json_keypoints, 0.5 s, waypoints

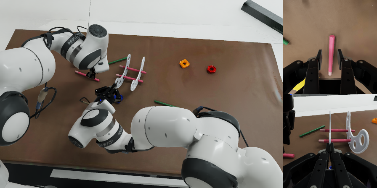R 512 147 93, 91 -26 -31, -27 -96 1, 4. L 603 267 50, 8 24 -97, -95 32 0, 34. Camera 14 -5 929, 48 2 -87, 6 -100 1
{"right": {"points": [402.5, 177.3, 131.1, 515.5, 158.3, 93.4, 509.0, 134.8, 93.5]}, "left": {"points": [593.5, 238.4, 166.2, 577.6, 275.3, 50.0, 628.5, 258.1, 50.0]}}

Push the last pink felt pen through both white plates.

{"right": {"points": [402.7, 177.2, 131.1, 515.1, 156.3, 93.4, 509.8, 137.0, 93.5]}, "left": {"points": [589.1, 243.1, 134.2, 575.0, 281.1, 18.2, 625.0, 262.8, 18.3]}}
